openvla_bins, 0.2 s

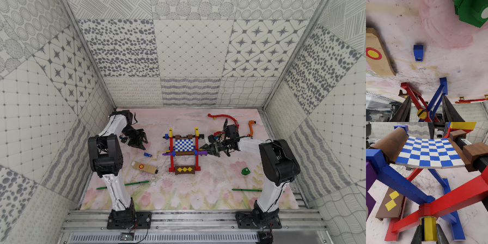R 109 158 885, -94 25 24, -6 -80 60, 18. L -221 134 905, 45 62 64, 20 -77 61, 41. Camera 881, 0 -64 -77

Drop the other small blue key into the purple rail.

128 128 128 128 128 128 0 124 133 132 129 127 133 117
